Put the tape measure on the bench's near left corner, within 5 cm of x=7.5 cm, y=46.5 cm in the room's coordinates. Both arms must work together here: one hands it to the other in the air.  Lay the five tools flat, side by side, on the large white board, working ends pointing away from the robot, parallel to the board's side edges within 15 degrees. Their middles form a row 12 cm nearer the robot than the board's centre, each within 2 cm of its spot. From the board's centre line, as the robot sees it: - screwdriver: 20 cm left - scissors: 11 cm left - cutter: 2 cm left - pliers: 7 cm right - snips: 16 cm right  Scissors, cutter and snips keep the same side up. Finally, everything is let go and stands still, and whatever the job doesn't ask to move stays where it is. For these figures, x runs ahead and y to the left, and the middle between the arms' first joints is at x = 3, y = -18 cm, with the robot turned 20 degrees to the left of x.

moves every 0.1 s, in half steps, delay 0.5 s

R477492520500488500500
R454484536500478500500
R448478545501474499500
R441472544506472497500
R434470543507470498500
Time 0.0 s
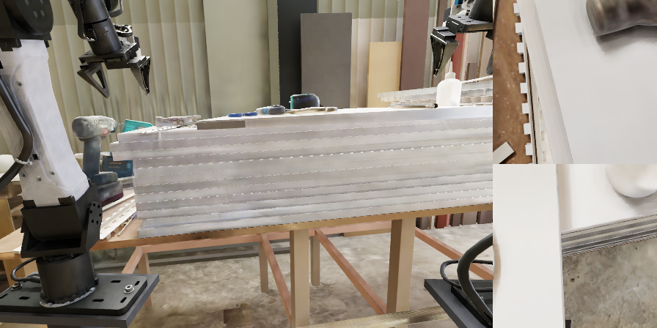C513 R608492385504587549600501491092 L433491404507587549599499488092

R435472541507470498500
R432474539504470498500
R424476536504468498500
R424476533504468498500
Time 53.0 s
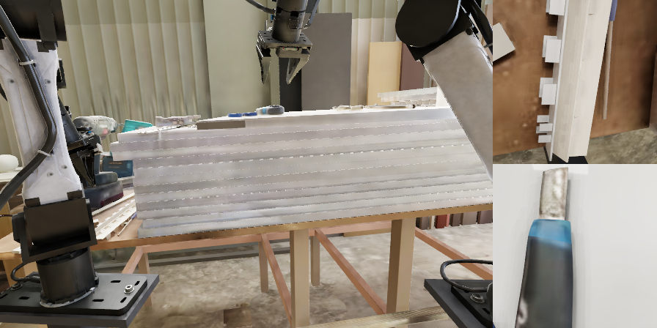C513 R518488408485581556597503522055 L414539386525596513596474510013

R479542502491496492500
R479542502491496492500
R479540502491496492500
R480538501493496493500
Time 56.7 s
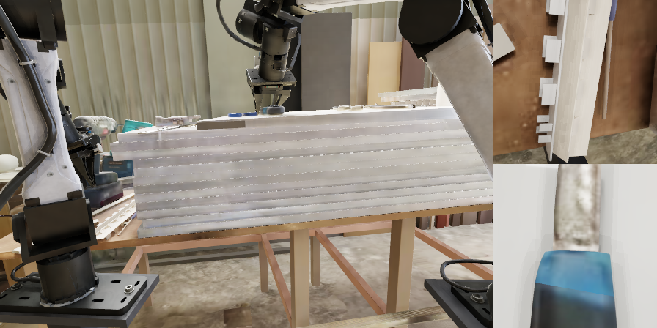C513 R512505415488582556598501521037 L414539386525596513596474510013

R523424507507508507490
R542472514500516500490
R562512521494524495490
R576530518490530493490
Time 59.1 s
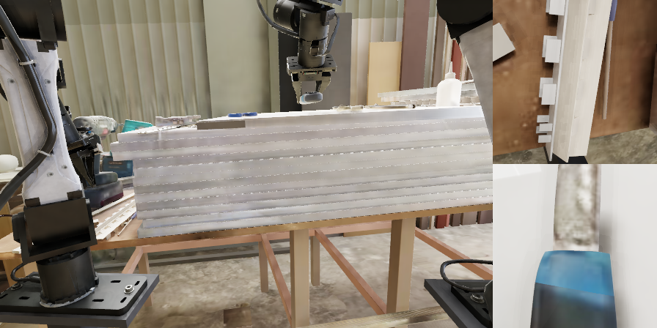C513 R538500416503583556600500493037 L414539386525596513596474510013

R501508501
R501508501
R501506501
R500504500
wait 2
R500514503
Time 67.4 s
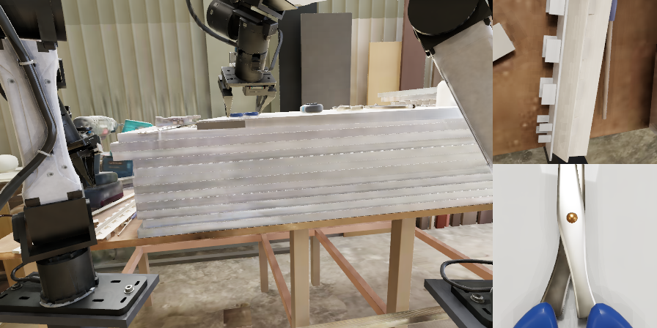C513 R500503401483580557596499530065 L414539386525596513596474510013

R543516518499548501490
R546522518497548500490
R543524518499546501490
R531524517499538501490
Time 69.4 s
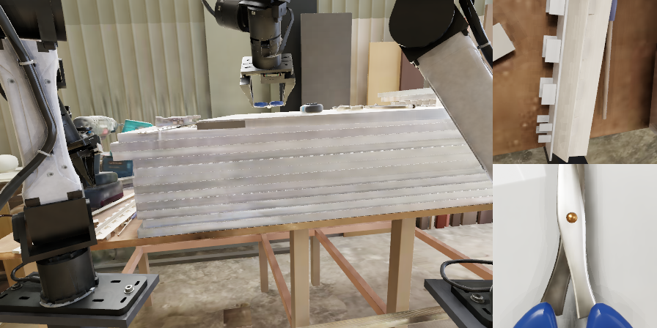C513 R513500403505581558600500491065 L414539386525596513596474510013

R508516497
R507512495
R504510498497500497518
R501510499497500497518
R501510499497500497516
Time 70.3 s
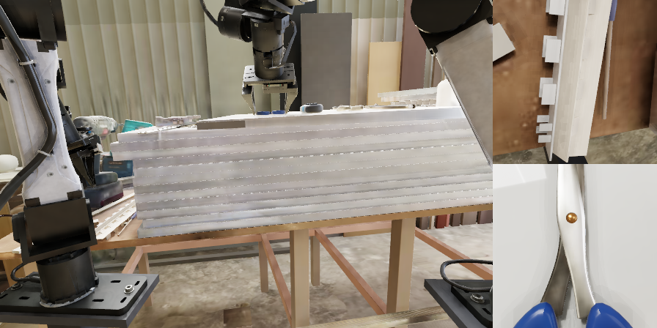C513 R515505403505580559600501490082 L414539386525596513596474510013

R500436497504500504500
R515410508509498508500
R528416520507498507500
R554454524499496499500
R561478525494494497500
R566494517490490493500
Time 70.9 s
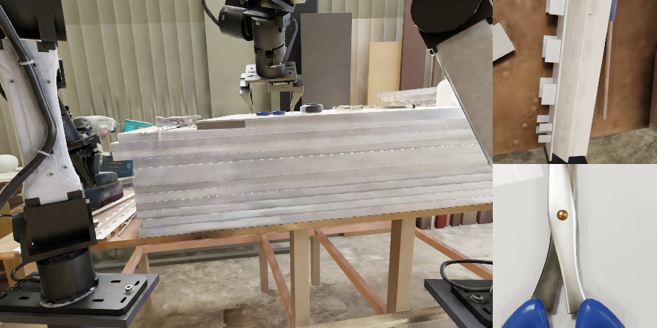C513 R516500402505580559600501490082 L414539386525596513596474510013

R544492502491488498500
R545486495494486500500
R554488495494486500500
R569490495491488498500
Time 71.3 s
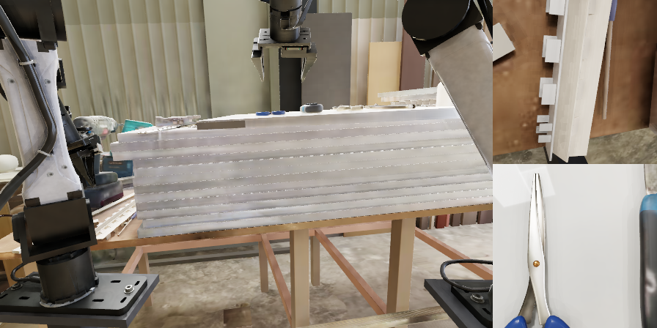C513 R525488406504578562599505488082 L414539386525596513596474510013

R545492495493488499500
R542494489494486497500
R550500486493484499500
R566496487493484499500
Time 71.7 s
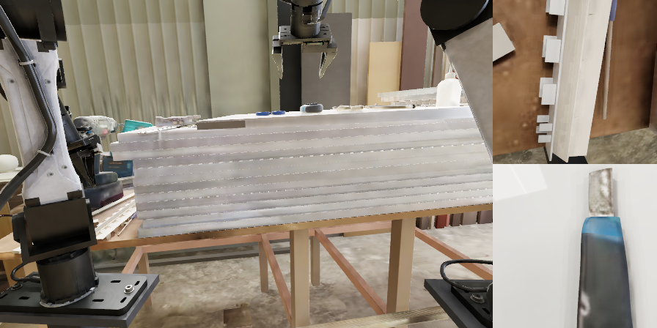C513 R536486407504580560599504489082 L414539386525596513596474510013

R545492489497486500500
R539494484497484500500
R546502479496484499500
R563502476496484499500
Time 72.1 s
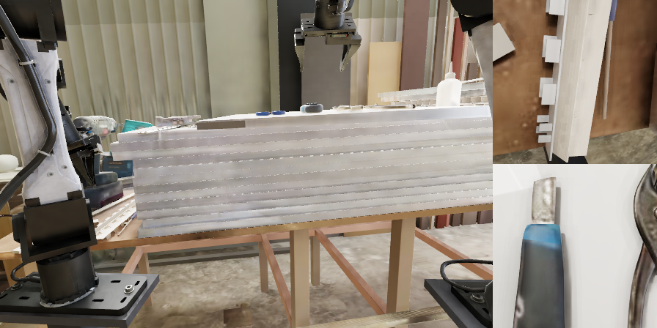C513 R546483406503581559599503490082 L414539386525596513596474510013

R539498481497484500500
R536500476497482500500
R540508471497482500500
R550510469499482499500
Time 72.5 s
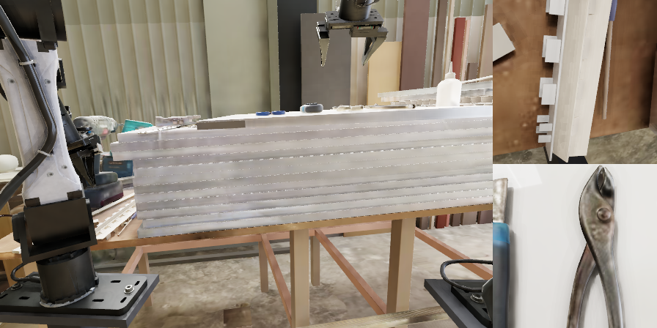C513 R557481404502581559600503492082 L414539386525596513596474510013

R531502474500482500500
R522504476500482500500
R515512481499482499500
R515514481499484499500
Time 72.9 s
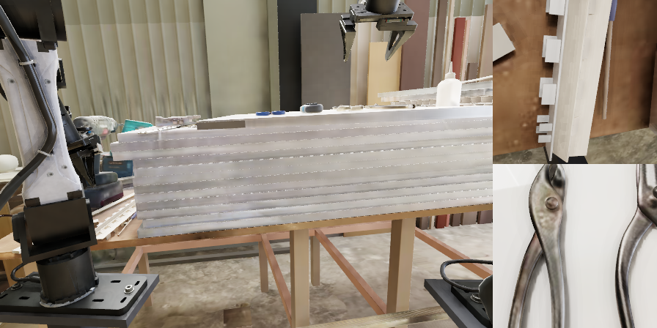C513 R569480400501581559600503494082 L414539386525596513596474510013

R509508484500484500500
R505508488499486501500
R500508492499488501500
R500510494497488500500
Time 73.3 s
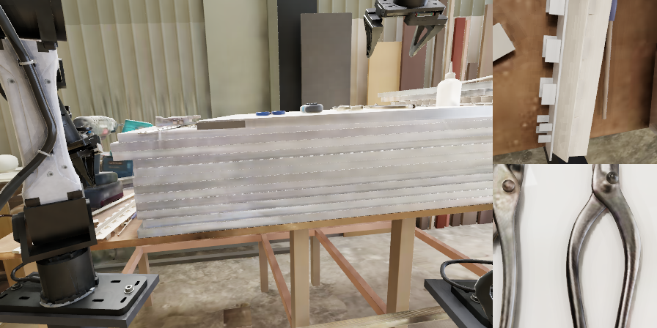C513 R578480394500579561600502497082 L414539386525596513596474510013

R500510494499488501500
R501508496499490501500
R500508494499488501500
R494506497499490501500
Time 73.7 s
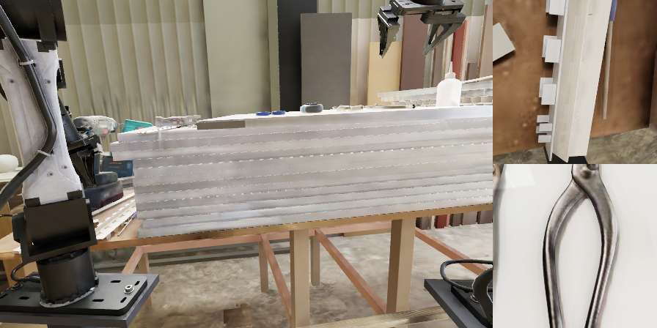C513 R582480391500579562600501499082 L414539386525596513596474510013

R490508502497490503500
R486506506497490503500
R488508508497492503500
R488508508497492503500
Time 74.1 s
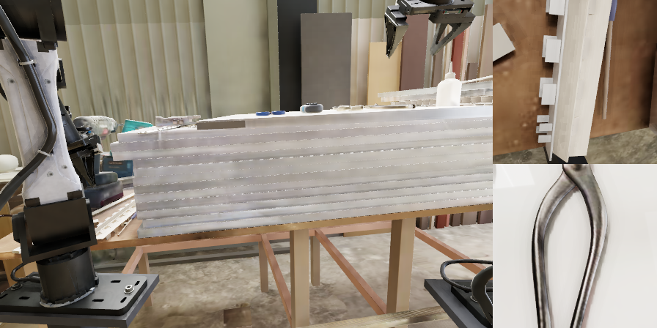C513 R585480389500578562600500500082 L414539386525596513596474510013

R488508508497492503500
R488508508497492503500
R489508506497494503500
R489508506497494503500
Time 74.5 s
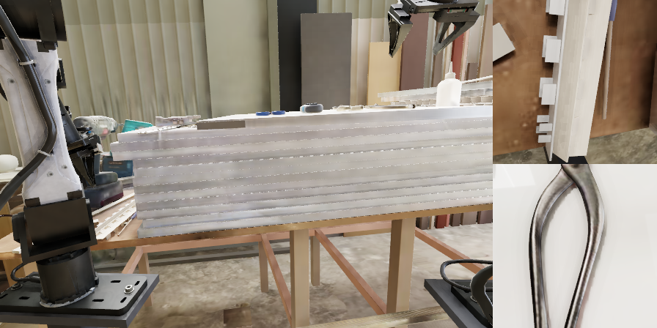C513 R585480389500578562600500501082 L414539386525596513596474510013

R489508506497494503500
R489508506497494503500
R489508506497494503500
R490506505497494503500
R492506506
R495504506
R497506506
R497506506
R499506504
R499506504
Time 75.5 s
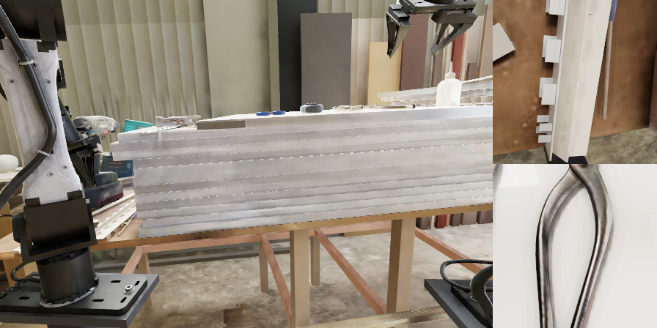C513 R584481389497578562600501503082 L414539386525596513596474510013

R499506504
R499504504
R499504504
R499504504
R499504504
R499504504
R499502504
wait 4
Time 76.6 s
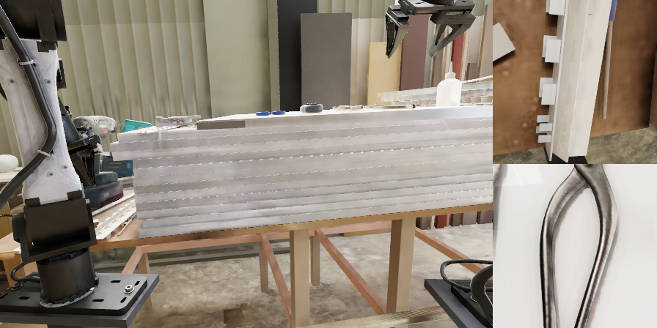C513 R584481389496579562600501504082 L414539386525596513596474510013

L516526501494504500500
L530552500490508499500
L531554493487506499500
L532560489483504498500
L529562492484504499500
L528558490484504499500
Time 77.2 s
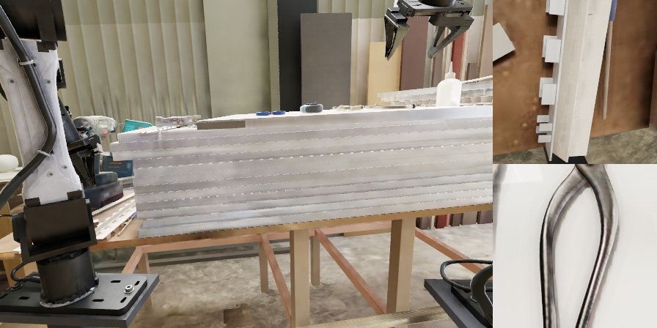C513 R583481390496579561600501504082 L414539386525596513596474509013

L525552487484500499500
L521544492489500501500
L519542491490498502500
L515534489492498500500
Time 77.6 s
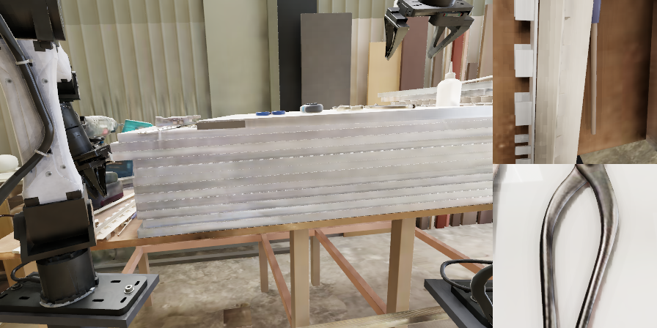C513 R583482390496579561600501504082 L420548387526596508596474505013

L512528490492498500500
L511526491492500500500
L512528490494500500500
L512528490494500500500
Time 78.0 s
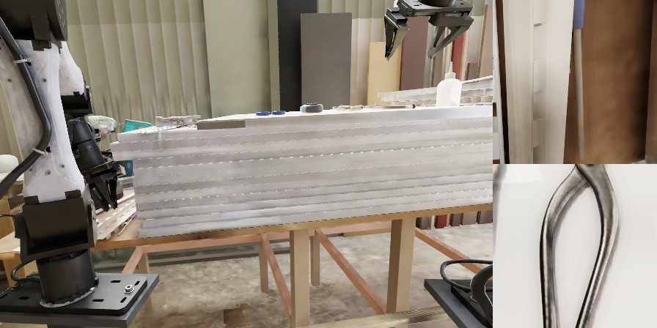C513 R583482390496579561600501504082 L423553387526596505596473505013

L512528490494498500500
L512524492494500500500
L508520491494500500500
L504516490493500499500
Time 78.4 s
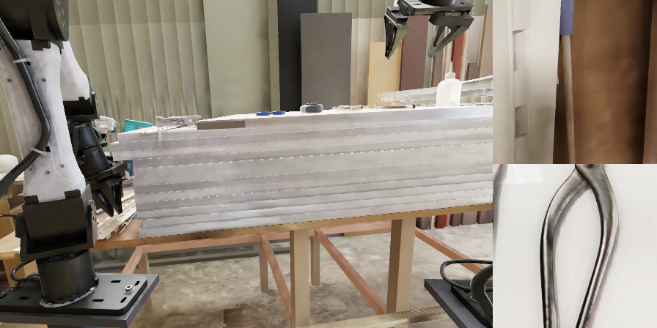C513 R583481390496579562600501504082 L426557387526596504596474505013

L504514490494498500500
L502514491494500500500
L502512491
L502512491
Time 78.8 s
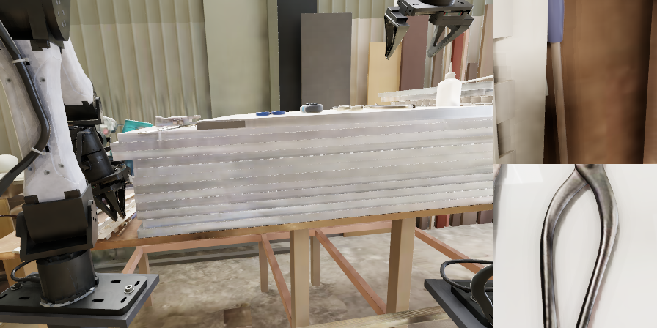C513 R583481390496579562600501504082 L427559387526596504596474505013

L502512491
L502512491
L502512491
L502512491
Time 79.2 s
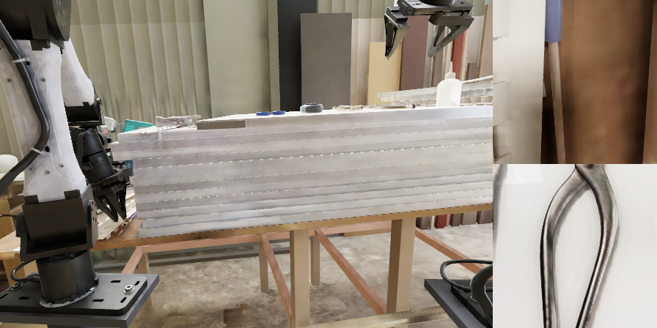C513 R583481390496579562600501504082 L427559387526596503596474506013

L501510493
L498506496
L497504497
hold
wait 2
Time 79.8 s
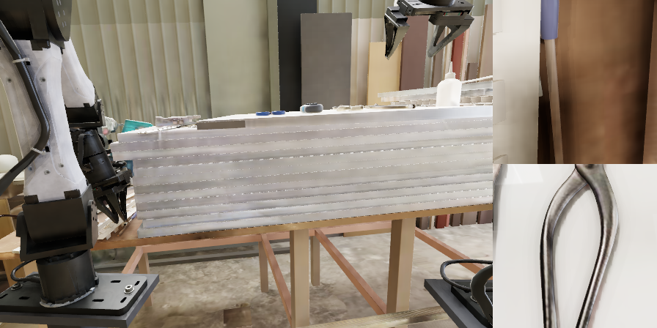C513 R583481390496579562600501504082 L428560386527596502596473506013

L501510499500498500500
L503520500
L506526497497496500500
L508526497
L507524498
L504520498
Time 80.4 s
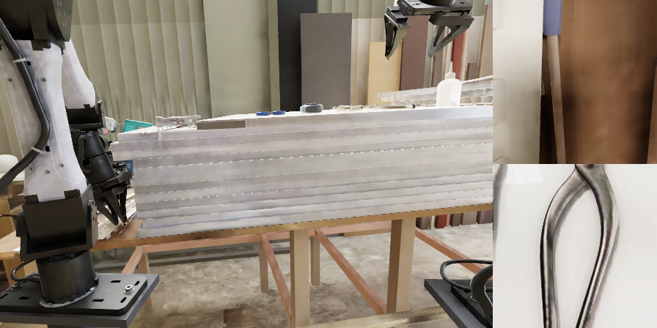C513 R583481390496579562600501504082 L428561386526597502596474506013

L506522497
L505524494
L505524494
L505524491
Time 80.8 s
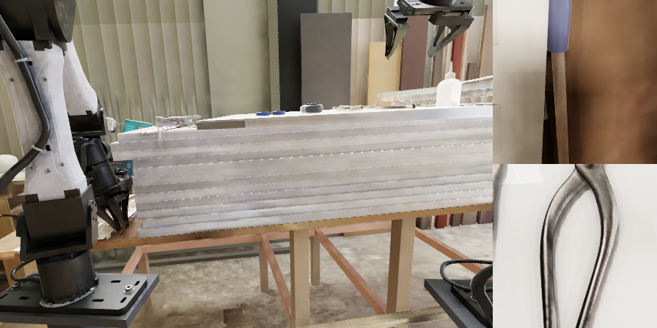C513 R583481390496579562600501504082 L428565386526597502596474507013

L505522488
L506524487
L505524488496500499487
L506524487496500499487
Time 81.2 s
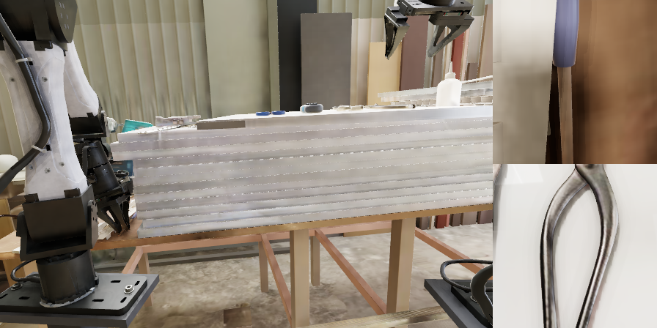C513 R583481390496579562600501504082 L428566387526597504596474508012

L506520484493500499500
L506520484493502499500
L506520484493502499500
L508510483493502499497
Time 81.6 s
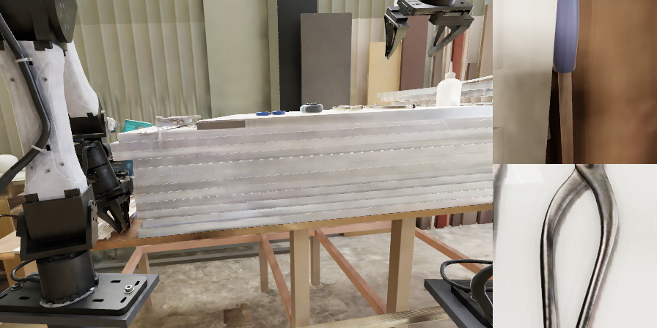C513 R583481390496579562600501504082 L428566388525597505596474508004

L510502483493502499497
L512494484493502499497
L513486485
L506470487
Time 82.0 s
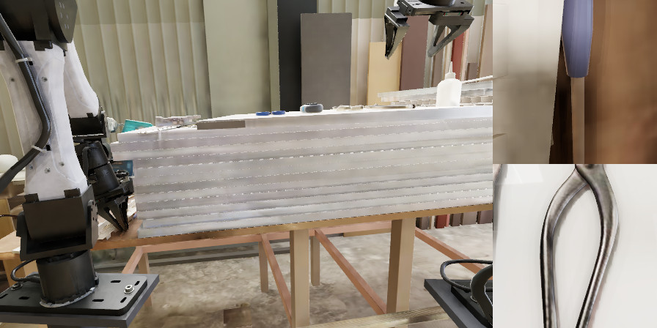C513 R583481390496579562600501504082 L428566388525597505596474509003

L498456493
L479440505
L460426520513500504497
L440406524517502505497
L430392520516504506497
L426382519516506506497
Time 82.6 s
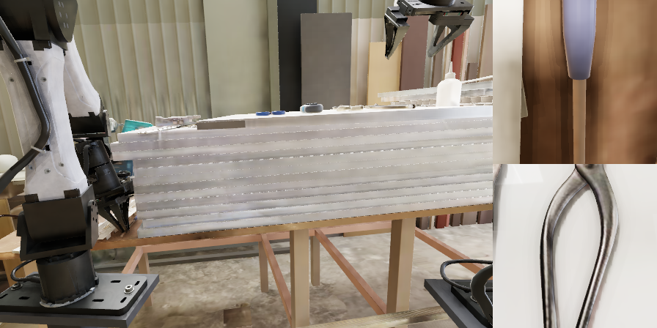C513 R583481390496579562600501504082 L430565384527596499596473509003

L424380518517506508497
L444416517517506508497
L467452516516508506497
L485476508510506504497
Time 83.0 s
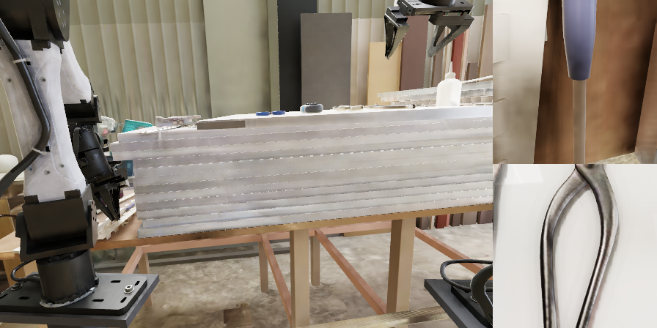C513 R583481390496579562600501504082 L425553382529596496595472512003

L488478508507504504497
L488480508507502504497
L486480509507500504497
L489480509507500504497
